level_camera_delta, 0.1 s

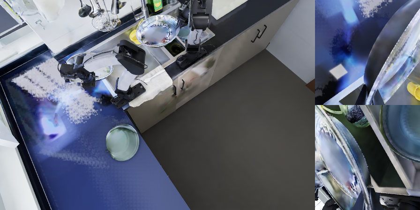R 65 897 870, -51 85 -13, 86 51 -6, 8. L -432 903 525, -23 91 35, -10 -38 92, 8. Camera 1006, -6 93 37, 100 6 0

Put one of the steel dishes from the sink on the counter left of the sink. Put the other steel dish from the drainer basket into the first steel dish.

R433499481507498502492 L491494448528484487492
